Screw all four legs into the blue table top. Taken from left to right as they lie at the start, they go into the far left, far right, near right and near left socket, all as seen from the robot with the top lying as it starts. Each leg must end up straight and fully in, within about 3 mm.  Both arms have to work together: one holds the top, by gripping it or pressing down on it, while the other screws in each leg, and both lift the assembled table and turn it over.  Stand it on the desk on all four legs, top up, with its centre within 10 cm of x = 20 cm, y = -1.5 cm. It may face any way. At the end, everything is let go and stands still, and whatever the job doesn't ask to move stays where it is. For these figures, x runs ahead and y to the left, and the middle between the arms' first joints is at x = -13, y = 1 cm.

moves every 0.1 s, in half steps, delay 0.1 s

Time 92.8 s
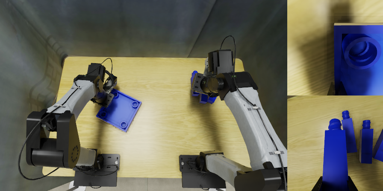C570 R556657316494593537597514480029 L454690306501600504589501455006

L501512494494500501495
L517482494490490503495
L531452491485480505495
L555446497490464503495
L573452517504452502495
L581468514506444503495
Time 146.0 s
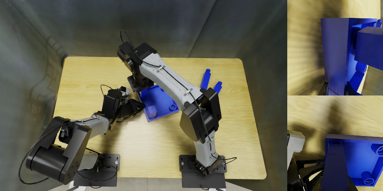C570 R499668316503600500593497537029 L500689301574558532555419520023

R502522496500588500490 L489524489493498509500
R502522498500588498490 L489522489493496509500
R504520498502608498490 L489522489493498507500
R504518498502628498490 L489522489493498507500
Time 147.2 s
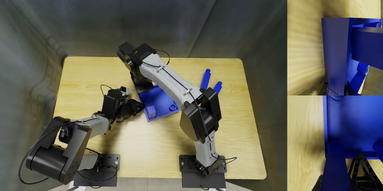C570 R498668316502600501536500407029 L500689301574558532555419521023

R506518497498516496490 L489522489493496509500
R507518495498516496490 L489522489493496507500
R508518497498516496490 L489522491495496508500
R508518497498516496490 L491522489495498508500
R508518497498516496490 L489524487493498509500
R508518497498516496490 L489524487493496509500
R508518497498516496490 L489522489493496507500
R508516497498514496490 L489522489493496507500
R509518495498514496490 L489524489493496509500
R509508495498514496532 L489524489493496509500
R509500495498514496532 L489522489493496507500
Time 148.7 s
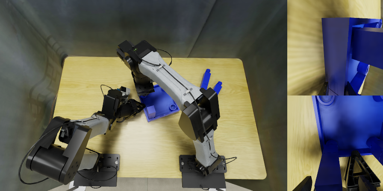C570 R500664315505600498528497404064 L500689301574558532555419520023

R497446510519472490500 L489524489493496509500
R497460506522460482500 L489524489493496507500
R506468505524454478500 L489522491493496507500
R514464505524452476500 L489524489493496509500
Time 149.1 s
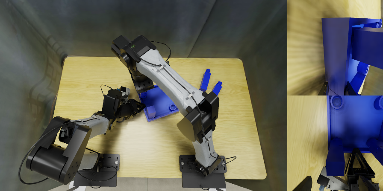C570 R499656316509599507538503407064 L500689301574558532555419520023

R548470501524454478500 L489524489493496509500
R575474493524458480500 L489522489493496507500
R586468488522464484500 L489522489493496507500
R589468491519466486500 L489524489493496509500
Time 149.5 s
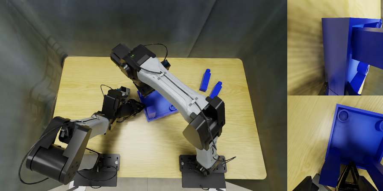C570 R505657315517597519556506417064 L500689301574558532555419520023

R597478493517468486500 L489524489493496509500
R603486492516470483500 L489522489493496507500
R579484492511474487500 L489522491493496507500
R577484491511474487496 L489522489493496507500
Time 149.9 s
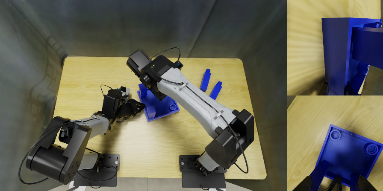C570 R518656314520594529566509426064 L500689301574558532555419520023

R581490490513472487500 L489522489493496507500
R596492487513472485500 L489524489493498509500
R575488489511476487500 L489524489493496509500
R573490489511474485500 L491522491495496508500
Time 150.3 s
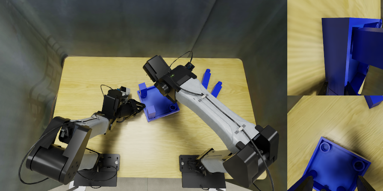C570 R530657313520591537574510433061 L500689301574558532555419520023

R580498488511472485500 L491522491493496507500
R594500483512470483500 L489524487493496509500
R572494487509474485500 L489524489493496509500
R568504486510472483500 L489524489493496509500
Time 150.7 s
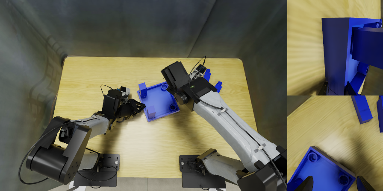C570 R542658312520587544580511441061 L500689301574558532555419520023

R569518489512470481500 L489524489493496507500
R584526482510468479500 L491522491493496507500
R562516484506470482500 L489524489493496509500
R552528483506468482495 L489524489493496509500
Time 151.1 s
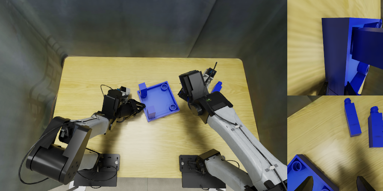C570 R554661311522582553586510450061 L500689301574558532555419520023

R548542486508466485495 L489524489493496507500
R554552479506464484500 L489522489493496507500
R540540482503468486500 L489524487493496509500
R528536485503468488500 L489524489493496509500
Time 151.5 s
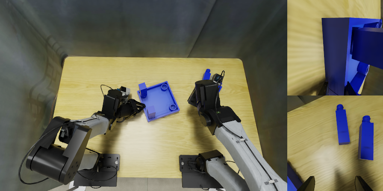C570 R564668309522577560591506459056 L500689301574558532555419520023

R519532492505470490500 L489524489493496509500
R517532490503472490500 L489524489493496507500
R511528491503474492500 L489522491493496507500
R507520493503476494500 L489524489493496509500
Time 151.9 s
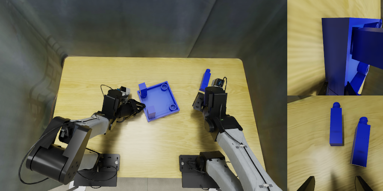C570 R570674308520575564594503467056 L500689301574558532555419520023

R505516492503480494500 L489524489493498509500
R503512494504482496500 L489522489493496507500
R502510496504484496500 L491522491495496508500
R502510496504484496500 L491522489493496507500
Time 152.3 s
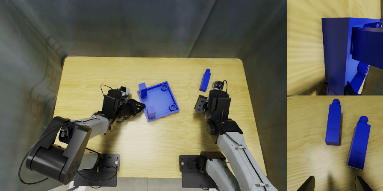C570 R572677308518574565596501473056 L500689301574558532555419520023

R502510496506484497500 L489524487493496509500
R498508496504486498500 L489524489493496509500
R494504495502488500500 L489524489493498509500
R492498499504490500500 L489524489493496509500
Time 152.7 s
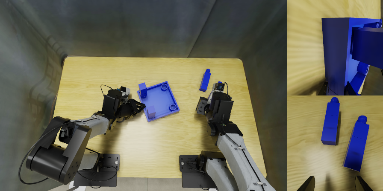C570 R574679307517573566597499476056 L500689301574558532555419520023

R492496499504492500500 L491522491495496508500
R494496497504492500500 L489522491493496507500
R494496497504494500500 L489524487493496509500
R494496497504494500500 L489524489493496509500
R494498497504494500500 L489524489493496507500
R494498497504494500500 L489522489493496507500
R494498497504494500500 L489524487493496509500
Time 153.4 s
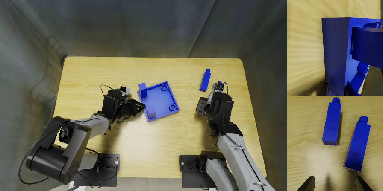C570 R573679307517573567597499477056 L500689301574558532555419520023

R494496499504494500500 L489524487493496509500
R494496499504494500500 L489524489493496509500
R494496499502494500500 L489524489493496507500
R494496499 L489522491493496507500
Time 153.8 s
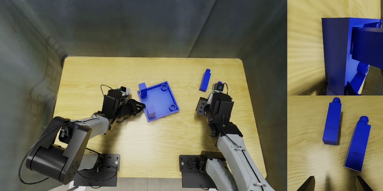C570 R573679307516572567597499477056 L500689301574558532555419520023

R494496499 L489524489493496509500
R479508508506510499500 L489524489493496509500
R464518517508526499500 L489522489493496507500
R475540510504530498495 L489522489493496507500
R502552498502530498495 L489524489493496509500
R518552500502524498500 L489524489493496509500
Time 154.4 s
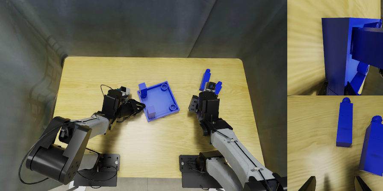C570 R567683311520570569596500473053 L500689301574558532555419520023

R516552502498514498500 L489522491493496507500
R517536512498508498500 L491522491493496507500
R518520520 L491522489493496507500
R519506528 L489524489493496509500
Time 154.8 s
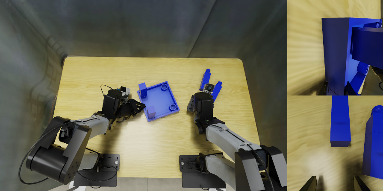C570 R569690313525569568594500466052 L500689301574558532555419520023

R516494540 L489524489493496509500
R513484551 L489522489493496507500
R511484555502494500500 L489522491493496507500
R511484557504494500500 L489524489493496509500
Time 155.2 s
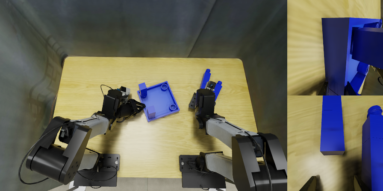C570 R572692317527571565593498463051 L500689301574558532555419520023

R511482557504494500500 L489524489493496509500
R509482557504494500500 L489522491493496507500
R511482557504494500500 L491522491493496507500
R511482557504494500500 L491522489493498507500
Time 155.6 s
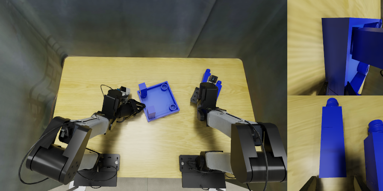C570 R575691323527571565593499463051 L500689301574558532555419520023

R511484555504494500500 L489524489493496509500
R508484545504494500500 L489522489493496507500
R503486534504494500500 L489522491493496507500
R501486526504496500500 L489522489493496507500
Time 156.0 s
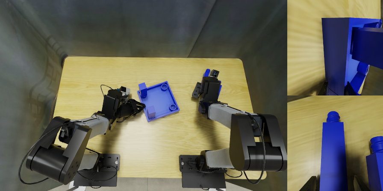C570 R577691329527571566593499463051 L500689301574558532555419520023

R502486524 L489522489493496507500
R502486522 L489524489493496509500
R500488520 L489524489493496509500
R500488520504496500460 L489522489493496507500
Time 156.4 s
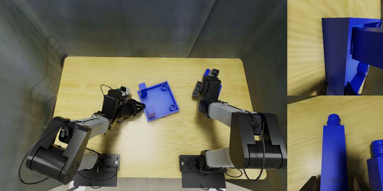C570 R577691330526571566593499464051 L500689301574558532555419520023

R500486518504496500460 L489522491493496507500
R500486520504496498471 L489522489493496507500
R500486518504496498472 L489524489493496507500
R500486518504496498472 L489524489493496509500
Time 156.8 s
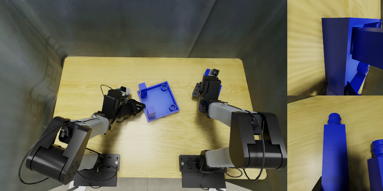C570 R577691330526571566593499464029 L500689301574558532555419520023

R500486518504496498472 L489524487493496509500
R492446517495504510490 L489524489493496509500
R482408516486512521490 L489522489493496507500
R462390516487518531490 L489522489493496507500
R445386527496524538490 L489524489493496507500
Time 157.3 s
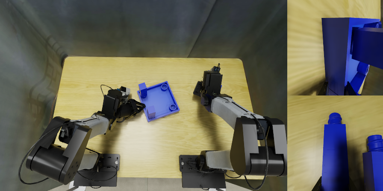C570 R576687327525581553592497461029 L500689301574558532555419520023

R431394532498526540490 L489524489493496509500
R425404527496530542490 L489524487493496509500
R423408525494532542490 L489524489493496509500
R422418521490532543490 L489522489493496507500
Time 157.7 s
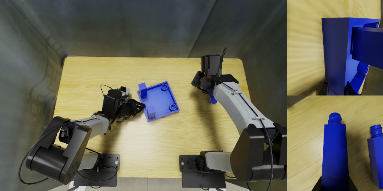C570 R567673327517590540586507449029 L500689301574558532555419520023

R420430516486532543490 L489522489493496507500
R420432514484530545490 L489524489493496507500
R418432514484530545490 L489524489493496509500
R416432512484530545490 L489524487493496509500
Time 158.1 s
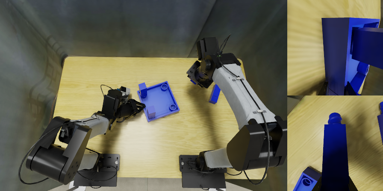C570 R557663327505597525575513435029 L500689301574558532555419520023

R417438510482530544490 L489524489493496509500
R421444508480530544490 L489522489493496507500
R425454507477528546490 L489522489493496507500
R427460505477528546490 L489524489493496507500
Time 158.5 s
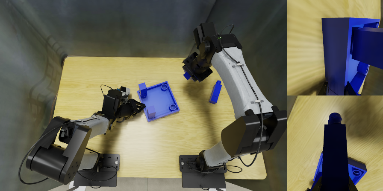C570 R547655327489599512561516422029 L500689301574558532555419520023

R431468503475528546490 L489524489493496509500
R436470502475528546490 L489524489493496509500
R440476500474528546490 L489524489493496509500
R444480501474528546490 L489522489493496507500
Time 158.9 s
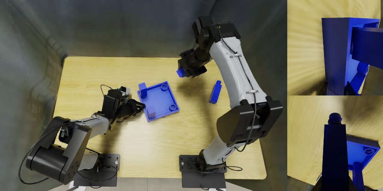C570 R538652327471596501546515412029 L500689301574558532555419520023

R450482501474528546490 L489522489493496507500
R454484502472528545490 L489522489493496507500
R454484502471528547490 L489524489493496509500
R453484504471528547490 L489524489493496509500
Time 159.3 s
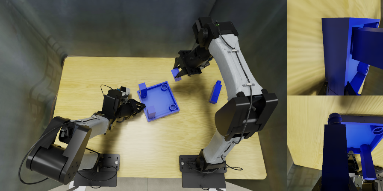C570 R532652326453588493531509405029 L500689301574558532555419520023

R460494502478524540490 L489522489493496507500
R468506499481518530490 L489522489493496507500
R476514494484512523490 L489522489493496507500
R486508497488508517490 L489524489493496509500
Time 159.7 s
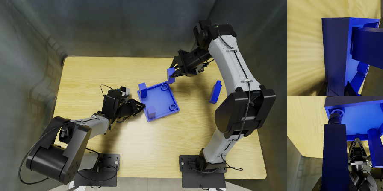C570 R527653326439579490520503402029 L500689301574558532555419520023

R490508497493506511490 L489524489493496509500
R494512499495504510490 L489522489493496507500
R494516497495502508490 L489522491493496507500
R494514497495502508490 L489522489493496507500
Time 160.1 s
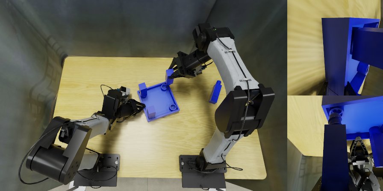C570 R526655326437577490518501402029 L500689301574558532555419520023

R496512498495502508490 L489524489493496509500
R496508498495502508490 L489524489493496509500
R496504498495502508490 L489522491493496507500
R496502498495502508490 L491522491493496507500
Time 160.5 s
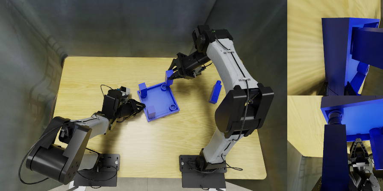C570 R526657326436576490518501402029 L500689301574558532555419520023

R496502498495502508490 L491522489493496507500
R496502498495502506490 L489524489493496509500
R496502498495502506490 L489524489493498509500
R496502500497502506490 L489522489493498507500
L491522491495496508500
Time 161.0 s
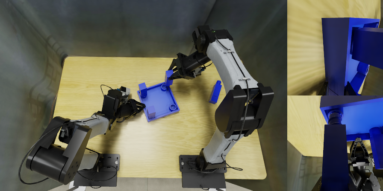C570 R526657326436576489517501401029 L500689301574558532555419520023

L491522491495496508500
L489524487493496509500
L489524487493496509500
L489524489493496509500
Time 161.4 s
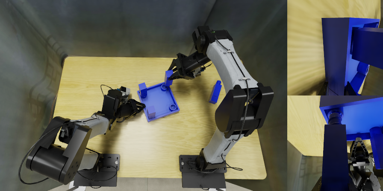C570 R526657326435575489517501401029 L500689301574558532555419520023

L489524489493496509500
L489522489493496507500
L489522491493496507500
L489522489493496507500
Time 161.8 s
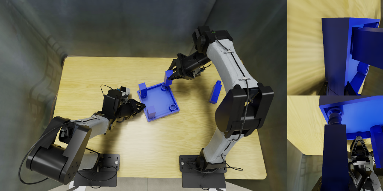C570 R525657326434574489516500401029 L500689301574558532555419520023

L489524489493496509500
L489524489493496509500
R492506497500498502490 L489522489493496507500
R484512494 L489522489493496507500
R484510494 L489522489493496507500
R488510495 L489524489493496509500
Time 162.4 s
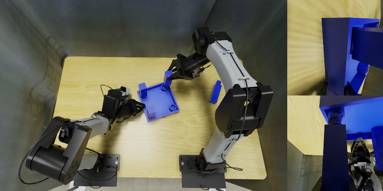C570 R525659326433574490516500401029 L500689301574558532555419520023

R488510495 L489524489493496509500
R489512493 L489522489493496507500
R489512493 L489522491493496507500
R488512495 L489522489493496507500
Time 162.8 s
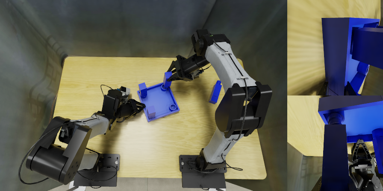C570 R525661326433573490515500401029 L500689301574558532555419520023

R488512495 L489524489493496509500
R491512493 L489524489493496509500
R495508493 L489522489493496507500
R496506496 L489522491493496507500
